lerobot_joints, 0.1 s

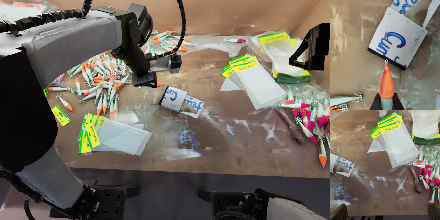R joints -12 77 97 -84 -5 -11, 272 -274 311, 45 -1 -89, 0 -100 1, 93. L joints -19 112 86 -57 16 63, 361 59 92, 4 -30 -95, -99 -12 0, 14. Camera 56 -1 549, 42 4 -91, 4 -100 -2
{"right_j1.pos": -11.7, "right_j2.pos": 76.9, "right_j3.pos": 97.2, "right_j4.pos": -84.0, "right_j5.pos": -5.0, "right_j6.pos": -10.7, "right_grip.pos": 100, "left_j1.pos": -18.6, "left_j2.pos": 111.5, "left_j3.pos": 86.4, "left_j4.pos": -56.9, "left_j5.pos": 15.8, "left_j6.pos": 63.0, "left_grip.pos": 15}

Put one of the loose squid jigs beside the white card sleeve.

{"right_j1.pos": -11.7, "right_j2.pos": 76.9, "right_j3.pos": 97.2, "right_j4.pos": -84.0, "right_j5.pos": -5.0, "right_j6.pos": -10.7, "right_grip.pos": 100, "left_j1.pos": -22.9, "left_j2.pos": 117.1, "left_j3.pos": 94.9, "left_j4.pos": -61.7, "left_j5.pos": 18.0, "left_j6.pos": 68.0, "left_grip.pos": 10}
